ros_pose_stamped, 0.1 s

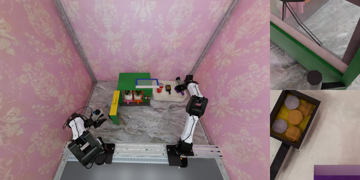R 564 -402 98, 50 18 -85, 36 -93 1, 4. L 200 305 150, 56 -66 -51, -76 -65 1, 47. Camera -100 40 889, 63 2 -78, 2 -100 0
right_pose: {position: {x: 0.5644, y: -0.4016, z: 0.0984}, orientation: {x: -0.944, y: -0.180, z: -0.273, w: 0.045}}
right_gripper: {position: 0.0038}
left_pose: {position: {x: 0.1996, y: 0.3051, z: 0.1498}, orientation: {x: 0.790, y: -0.359, z: 0.451, w: 0.211}}
left_gripper: {position: 0.0471}

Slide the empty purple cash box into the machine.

right_pose: {position: {x: 0.5672, y: -0.3995, z: 0.1630}, orientation: {x: -0.924, y: -0.188, z: -0.331, w: 0.025}}
right_gripper: {position: 0.0000}
left_pose: {position: {x: 0.1995, y: 0.3051, z: 0.1498}, orientation: {x: 0.790, y: -0.360, z: 0.451, w: 0.210}}
left_gripper: {position: 0.0474}
